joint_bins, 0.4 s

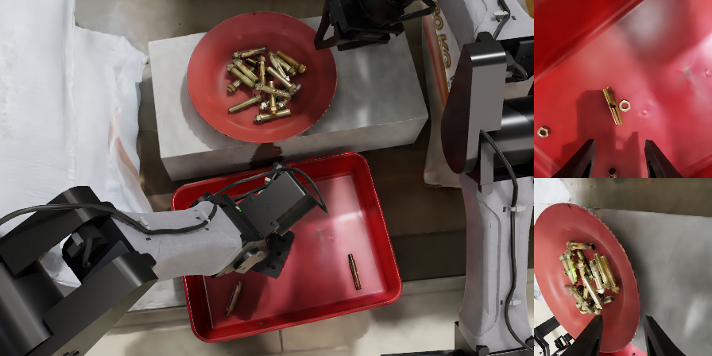R joints 5 137 123 -71 -30 -5, 473 -133 172, 1 51 -86, 19 -85 -49, 38. L joints -55 111 51 -17 -4 -27, 211 -9 48, 19 -13 -97, -47 -88 3, 45. Camera 1 -13 907, 34 -1 -94, -7 -100 -1

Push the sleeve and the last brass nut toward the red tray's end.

128 128 128 128 128 128 108 130 137 130 137 128 131 125
